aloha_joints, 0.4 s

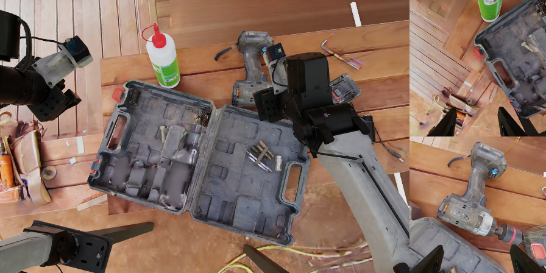R joints 25 109 89 -34 3 -10, 455 -105 151, 54 21 -81, 52 -85 13, 79. L joints 5 84 87 -72 6 41, 324 319 233, 36 -8 -93, -58 -79 -16, 49. Camera 157 -1 769, 25 5 -97, 22 -98 0
[0.082, 1.470, 1.515, -1.250, 0.106, 0.720, 0.52, 0.441, 1.908, 1.556, -0.599, 0.048, -0.167, 0.84]

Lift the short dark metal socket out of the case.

[0.044, 1.545, 1.495, -1.196, 0.093, 0.885, 0.52, 0.457, 1.815, 1.370, -0.677, -0.040, -0.339, 0.84]
